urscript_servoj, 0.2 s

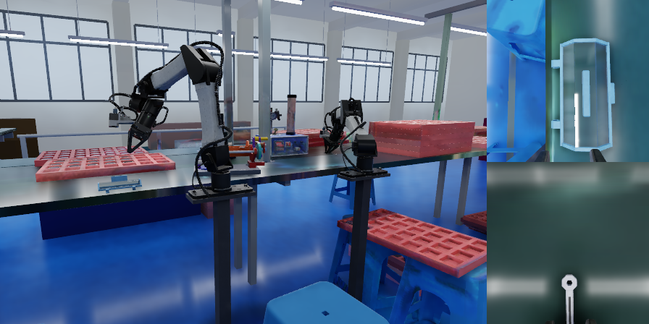R joints -31 157 144 -52 -14 -29, 546 -593 13, 47 0 -88, 1 -100 1, 19. L joints 30 97 75 -60 -31 -56, 244 552 137, -16 51 -85, 98 1 -18, 25. Camera -882 649 288, 89 -42 -18, -43 -90 0
servoj([-0.5405, 2.7471, 2.5095, -0.9092, -0.2398, -0.5049]) # right
rq_move(203) # right
servoj([0.5205, 1.6948, 1.3127, -1.0520, -0.5466, -0.9706]) # left
rq_move(188) # left

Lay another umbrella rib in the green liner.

servoj([-0.5393, 2.7425, 2.4940, -0.8991, -0.2404, -0.5021]) # right
rq_move(199) # right
rq_move(189) # left
